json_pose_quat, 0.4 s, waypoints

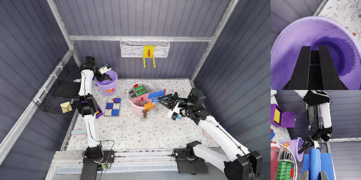R 225 -84 348, 19 98 -3, 8 1 100, 16. L 561 315 231, 55 -29 -78, -76 -57 -32, 56. Camera -141 71 878, 64 -2 -76, -2 -100 1
{"right": {"position": [0.225, -0.084, 0.348], "rotation": [0.039, 0.094, 0.711, 0.696], "gripper": 0.016}, "left": {"position": [0.561, 0.315, 0.231], "rotation": [0.009, -0.822, 0.463, -0.331], "gripper": 0.056}}

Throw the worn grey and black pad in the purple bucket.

{"right": {"gripper": 0.000}, "left": {"position": [0.565, 0.318, 0.228], "rotation": [0.016, -0.824, 0.461, -0.329], "gripper": 0.082}}
